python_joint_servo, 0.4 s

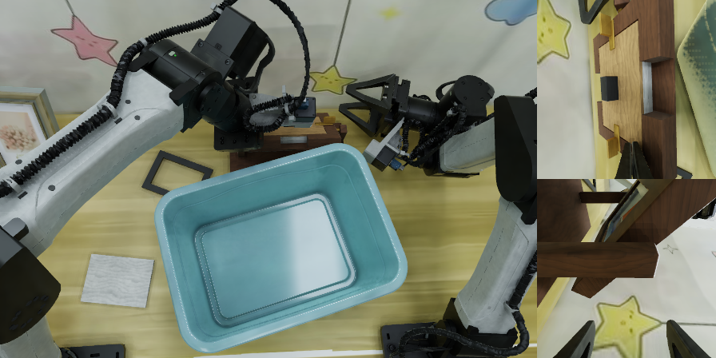R joints -6 128 50 78 -79 -91, 412 -188 99, 29 96 0, 0 0 100, 62. L joints -40 116 102 -54 12 54, 347 -23 136, 16 -39 -91, -98 6 -19, 2. Camera 59 -5 726, 32 -5 -95, -6 -100 3
right.servo_j([-0.106, 2.242, 0.869, 1.368, -1.382, -1.581])
right.gripper.move(0.062)
left.servo_j([-0.692, 2.024, 1.779, -0.934, 0.206, 0.937])
left.gripper.move(0.002)

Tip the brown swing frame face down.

left.servo_j([-0.715, 2.004, 1.728, -0.944, 0.209, 0.941])
left.gripper.move(0.003)
